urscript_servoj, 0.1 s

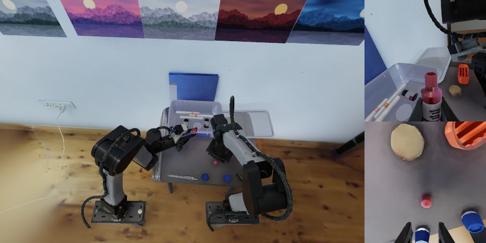R joints 12 82 48 -55 -1 44, 216 -181 64, 1 2 -100, -53 -85 -2, 31. L joints -32 111 28 80 34 9, 305 -70 132, 41 -91 -4, -91 -40 -13, 21. Camera -116 -32 913, 52 1 -85, 1 -100 0
servoj([0.2072, 1.4342, 0.8347, -0.9648, -0.0179, 0.7622]) # right
rq_move(169) # right
servoj([-0.5527, 1.9419, 0.4903, 1.3985, 0.5919, 0.1604]) # left
rq_move(198) # left

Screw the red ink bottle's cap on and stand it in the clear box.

servoj([0.2168, 1.4539, 0.8147, -0.9409, -0.0061, 0.7470]) # right
rq_move(166) # right
servoj([-0.5557, 1.9413, 0.4914, 1.3968, 0.5867, 0.1732]) # left
rq_move(226) # left
